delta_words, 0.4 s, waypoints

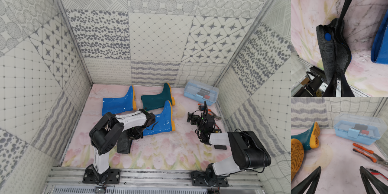R 396 779 496, 6 41 91, 100 -1 -6, 92. L -67 805 320, -41 91 -7, 91 41 3, 9. Camera 874, 3 77 64, 100 -4 0

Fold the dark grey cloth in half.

R right 0 L right 19 down 10 away 7 tipaway 2 ccw 1 tipleft 6 close 2
